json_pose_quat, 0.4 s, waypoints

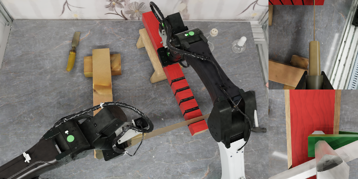R 487 -117 124, 32 11 -94, 33 -94 0, 50. L 162 31 199, 15 -48 -87, -94 -33 1, 25. Camera -1 -1 958, 40 1 -92, 1 -100 -1
{"right": {"position": [0.487, -0.117, 0.124], "rotation": [0.029, -0.971, -0.167, -0.167], "gripper": 0.050}, "left": {"position": [0.162, 0.031, 0.199], "rotation": [0.156, 0.789, -0.557, 0.207], "gripper": 0.025}}

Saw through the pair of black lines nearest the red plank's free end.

{"right": {"position": [0.487, -0.117, 0.117], "rotation": [0.028, -0.972, -0.166, -0.162], "gripper": 0.009}, "left": {"position": [0.194, -0.058, 0.188], "rotation": [0.158, 0.788, -0.556, 0.213], "gripper": 0.000}}
